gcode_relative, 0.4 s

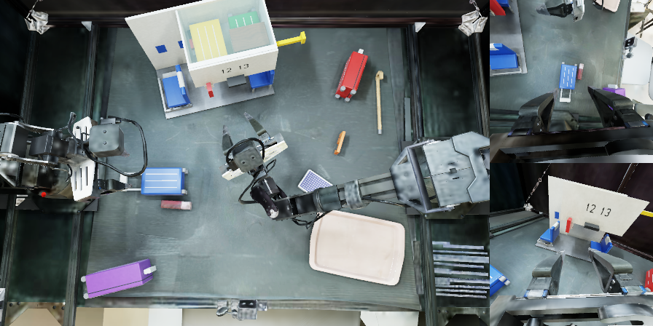R 104 31 129, 89 43 -17, 46 -87 20, 47. L -12 255 184, -7 -49 -87, -97 -18 18, 62. Camera -112 0 867, 17 1 -99, 1 -100 -1

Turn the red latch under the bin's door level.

T1 G91 G1 X11.8 Y27.5 Z-5.7 A10.5 B-2.4 C-9.7 S39.9
T2 G91 G1 X-3.7 Y18.3 Z10.5 A9.1 B-6.2 C-8.5 S62.4
